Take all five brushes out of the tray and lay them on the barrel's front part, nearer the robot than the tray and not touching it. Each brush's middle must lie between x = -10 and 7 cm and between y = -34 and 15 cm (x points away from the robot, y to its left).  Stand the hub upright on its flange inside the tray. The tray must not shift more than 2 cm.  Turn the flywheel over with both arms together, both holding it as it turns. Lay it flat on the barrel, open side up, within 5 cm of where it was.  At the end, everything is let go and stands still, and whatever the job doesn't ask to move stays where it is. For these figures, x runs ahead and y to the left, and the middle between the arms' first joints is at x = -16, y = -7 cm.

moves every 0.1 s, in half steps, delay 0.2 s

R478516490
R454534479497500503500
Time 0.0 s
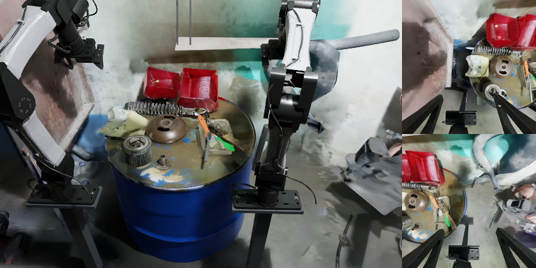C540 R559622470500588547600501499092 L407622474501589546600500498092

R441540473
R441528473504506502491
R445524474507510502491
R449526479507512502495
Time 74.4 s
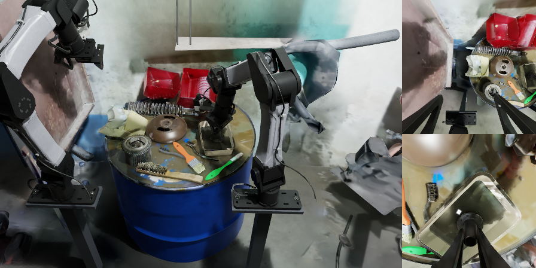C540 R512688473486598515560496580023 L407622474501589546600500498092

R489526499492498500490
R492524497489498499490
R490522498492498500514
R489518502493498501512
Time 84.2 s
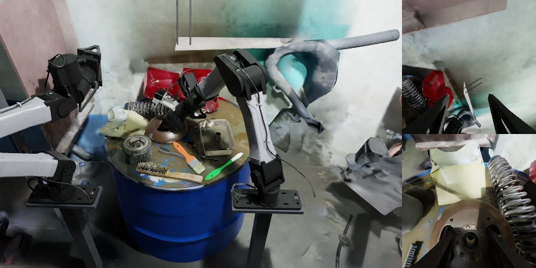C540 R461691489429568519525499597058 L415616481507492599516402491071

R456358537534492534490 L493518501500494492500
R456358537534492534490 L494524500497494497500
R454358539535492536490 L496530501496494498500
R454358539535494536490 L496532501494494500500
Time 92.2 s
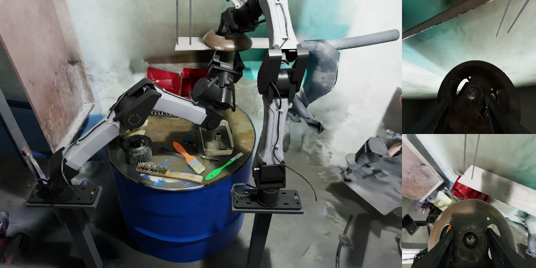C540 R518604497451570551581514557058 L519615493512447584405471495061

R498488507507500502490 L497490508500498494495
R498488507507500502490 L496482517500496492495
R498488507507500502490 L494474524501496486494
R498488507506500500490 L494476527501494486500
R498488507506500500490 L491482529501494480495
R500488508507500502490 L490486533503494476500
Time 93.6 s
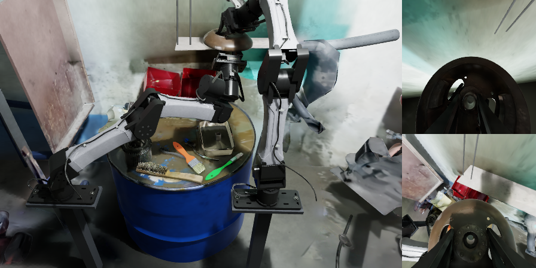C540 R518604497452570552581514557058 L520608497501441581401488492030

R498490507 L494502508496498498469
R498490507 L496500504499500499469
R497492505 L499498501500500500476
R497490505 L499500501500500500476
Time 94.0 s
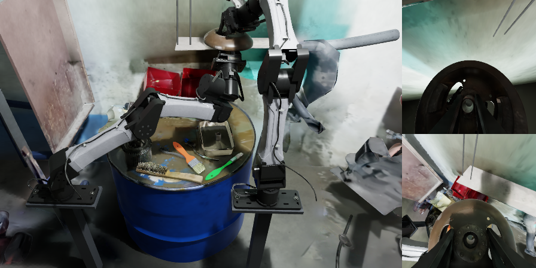C540 R518604498452570552581513557058 L519609498500443582401488491024

R497492505 L499498501500500500476
R493482507499498517490 L492488500495500515490
R488474508494498532490 L483478499491500529490
R471464507492498548490 L469466498489502545490
R461458511491498553490 L459458502490500549490
R450458516493498558490 L447454507493502552490
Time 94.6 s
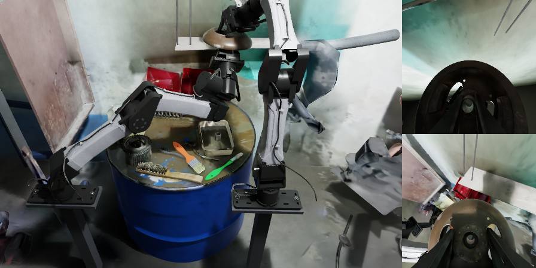C540 R518603497449569552581519555058 L518608497504445583402483493024

R444454518494500559490 L441450510496502552490
R437456519494500562490 L433450509496504555490
R433454515495502561490 L428444503496504555490
R428450513493504560490 L419440500496504555490
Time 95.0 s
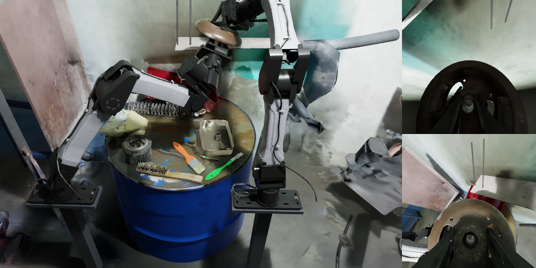C540 R511597498432555549573544552058 L510603497520453586411455497024

R424450514494504559490 L416440500496504555490
R443462514495502545490 L436452501498502540490
R438466515495500545490 L435456499498502540490
R433468512492500548490 L428456498498502542490
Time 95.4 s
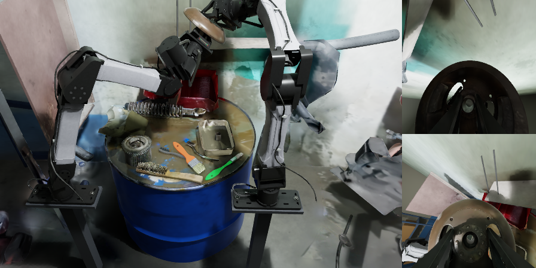C540 R502591498422537551561564547058 L498597498534465587426433503024

R440474511494500541490 L437462495500502535490
R432466508496498544490 L428454492499500538490
R427462506496500547490 L423446492502502541490
R439466504498500540490 L435452488504502534490
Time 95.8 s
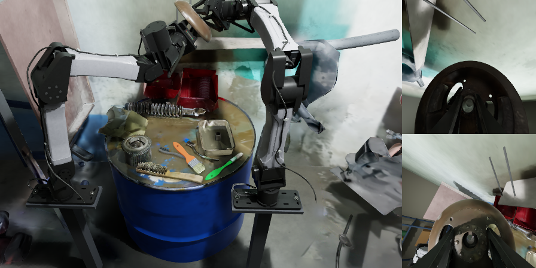C540 R493590500417525550548577542058 L489594499541478589440421508024

R430462503498500542490 L426448486504502537490
R425460503496500547490 L420444486504502540490
R440464505499502541490 L437448487505504533490
R435458505500502545490 L430440488506502540490
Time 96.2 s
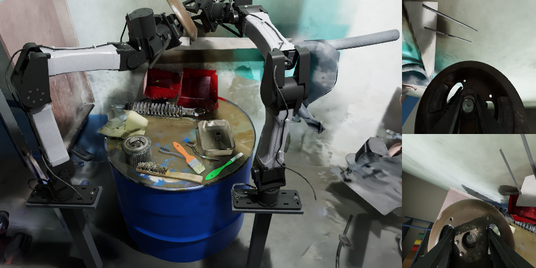C540 R484588501414513549534587536058 L479592500544491589455412514024

R427456506500502551490 L423438489506502546490
R415460510500504559490 L410440492504500553490
R403466509499502565490 L400446490505500557490
R399476513501500567490 L397454493505498560490
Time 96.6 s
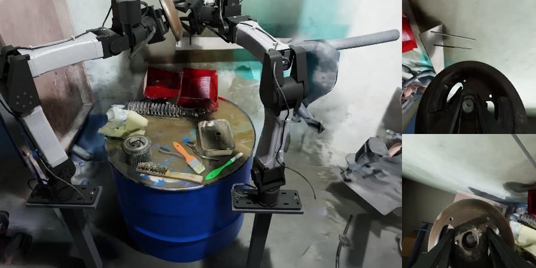C540 R476587501413503549521593530058 L471591499546504589469407520024

R398486519499500568490 L400464496505498560490
R406492518499502568490 L407470498505498560490
R411494515501506569490 L414470494507502561490
R420498513499512571490 L421470493508506563490
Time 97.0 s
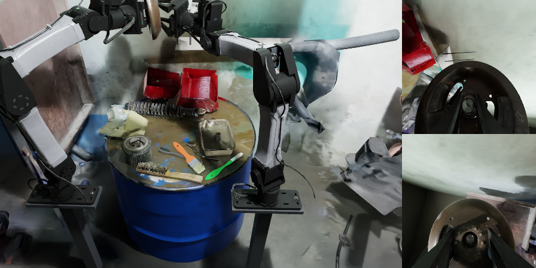C540 R460586501415483549493597522058 L454588499542524587497404528024

R428502513500516572490 L431474495508510566490
R438510518498520572490 L441480500506514564490
R445516520496522571490 L449486503505516563490
R449518519495524569490 L455488503505518563490
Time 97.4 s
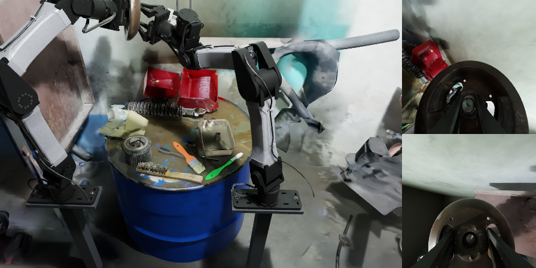C540 R445589500420464549467593515058 L439588499531541586521409535024

R452514516493526570490 L459484499505520560490
R461514511492528569490 L465482497505522560490
R467518508489528569490 L472486493502524560490
R474526507486528569490 L481494493498524558490
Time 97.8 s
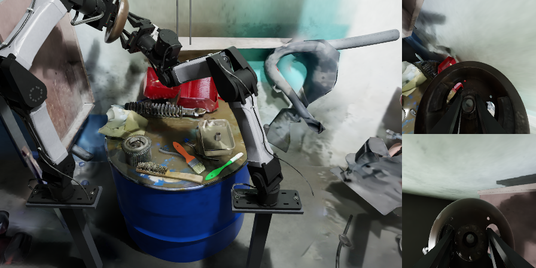C540 R433594501433448554444582509058 L426592500518555581546422543024

R477538507481526568490 L483504493494524556490
R481548506477524567490 L490514492490522555490
R486552505474522561490 L496520490486520550490
R498544507478520547490 L506514492490516536490
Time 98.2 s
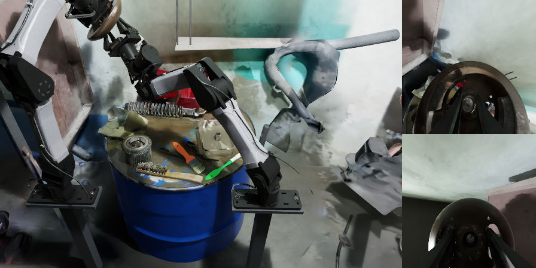C540 R424596500453435559423563509058 L418592499505562578568441543024

R504544504481518541490 L513514491491514532490
R505540503482516540490 L518510490494514529490
R507538505484514539490 L516508491494512529490
R508536506486512532490 L518508490495510521490
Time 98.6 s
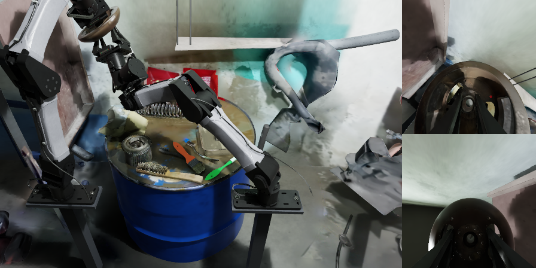C540 R420600499470431566412546508058 L415596498493568573580461544024

R511536506487510528490 L519508491496508517490
R510534505489508526490 L519508491496506517490
R508534506487508528490 L519508491498506518490
R508538506487506528490 L519510491496504520490
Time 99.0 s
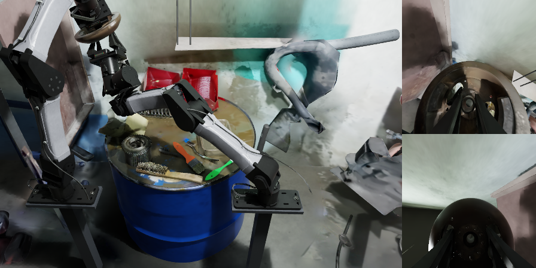C540 R419602498480431570407535508058 L414597497486570570586473544024

R507536507489506526490 L517510492496504517490
R507532510489504518490 L517506495498504510490
R504526510491504511490 L517502498
R502520511494502505490 L517496501
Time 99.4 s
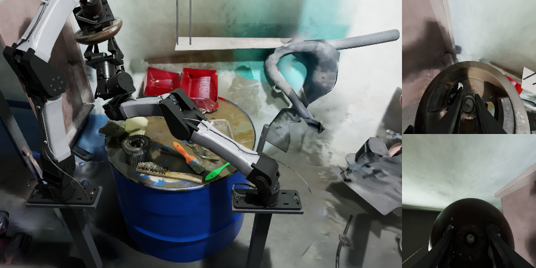C540 R418605496491431572403522509058 L414599496478570568589486543024

R504518513 L518494502506502495490
R502518514 L518494502505502493490
R502518514 L517494504505502493490
R502518514 L517494504505500493490
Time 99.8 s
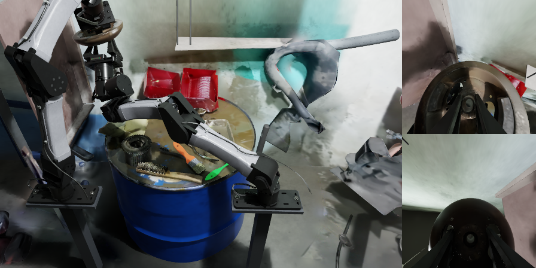C540 R418605495493432573402520510058 L415600495477570567590488543024

R499518514 L512494505505500493490
R499516514 L512494505505500493490
R498516513 L511494503506500492490
R497514511 L508492503506500492490
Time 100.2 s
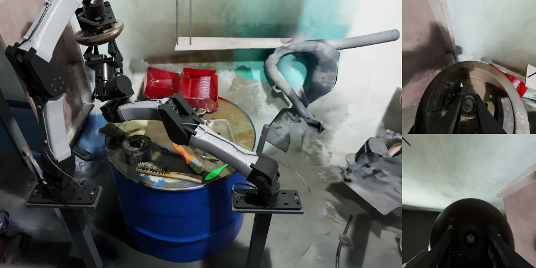C540 R419606495495432573402518510058 L415600495477570567590489542024

R497514511 L508492503506500492490
R495512510 L508492503506500492490
R495512510 L508492503505500493490
R494512508 L507492502505500493490
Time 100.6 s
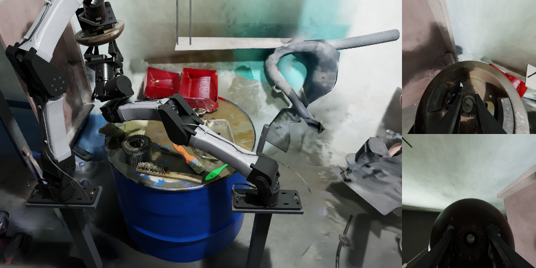C540 R419606496495432573402518510058 L416600495477570567590489542024

R494512505 L504492499505500493490
R494512505 L504492499503500495490
R493512504 L504492499
R491510502 L502492496
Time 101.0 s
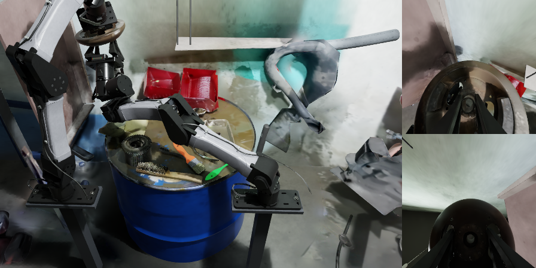C540 R420606496496432573402517510058 L416600496477570568590488543024

R491510502 L502492496
R491510502497500494490 L500492497
R491510502497500494490 L500492497
R491510502497500494490 L500492497
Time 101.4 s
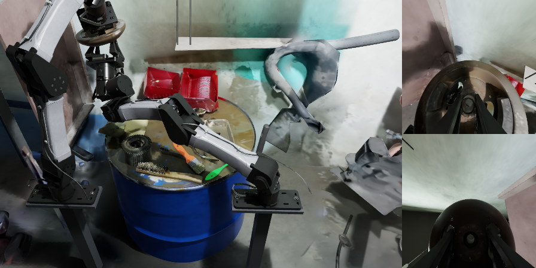C540 R420606496496432573402516510058 L416600496477570568589487543024

R491510502497500494490 L500492497
R490510501497500494490 L500494497
R489510502497498494490 L500492497
R489510502497498494490 L499492499
R487508504497498494514 L499492499
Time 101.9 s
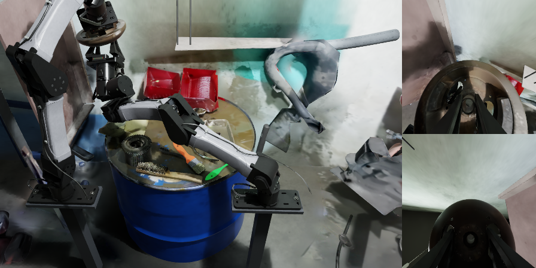C540 R420606496497432573402516511058 L417600496478570568589486543024

R487508506495500494511 L497490503
R487508509493500493508 L496490504505500503490
R480508502495498491500 L495484510508500503490
R480508502495500491500 L495484510508500503490
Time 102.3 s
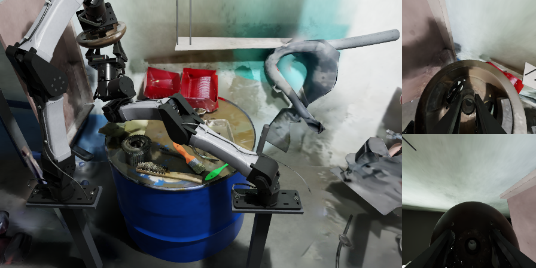C540 R421606496498431572402514511068 L417601494480572566589486543024

R482506500495500491500 L495484510508500503490
R485532486491500481500 L497486508508500503490
R487558474485500468500 L498486510507500502490
R500570473482502457500 L498486510508500500490
R504576472483502451500 L494484511510498505490
R518584473486502445500 L488482511511496506490
